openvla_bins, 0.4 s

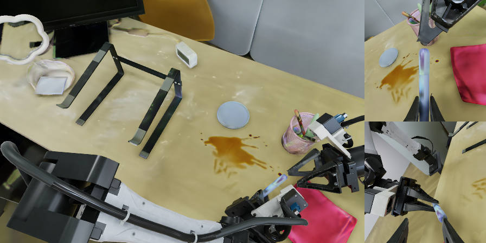R 242 114 531, -95 28 12, 4 -29 96, 42. L 176 167 568, 47 -37 80, 68 73 -6, 13. Camera 695, -4 -49 -87

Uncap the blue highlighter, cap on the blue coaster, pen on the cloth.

122 131 129 128 127 129 117 128 129 128 128 127 128 0
